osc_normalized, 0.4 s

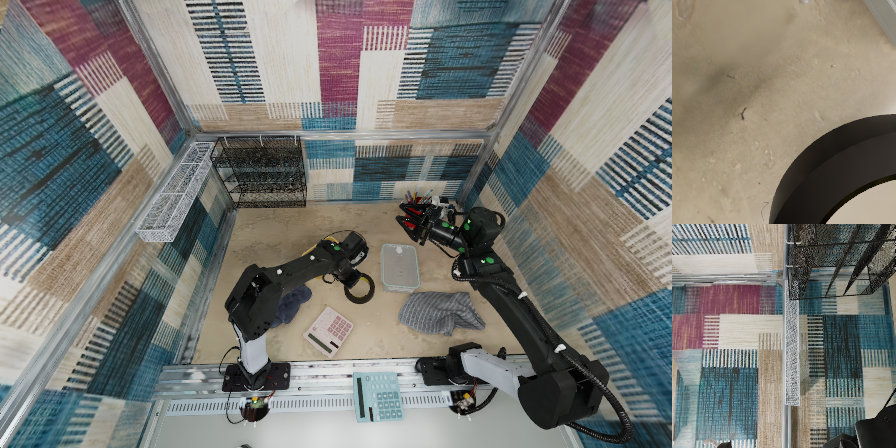R 327 -131 397, 61 79 -1, -2 0 -100, 44. L 281 8 97, 15 -25 -96, -72 -70 7, 18. Camera -113 56 901, 63 -1 -78, -2 -100 -1

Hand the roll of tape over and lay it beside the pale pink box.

[0.000, 0.000, 0.000, 0.000, 0.000, 0.000, 0.05, -0.008, -0.002, -0.160, 0.011, 0.000, -0.013, 1.00]
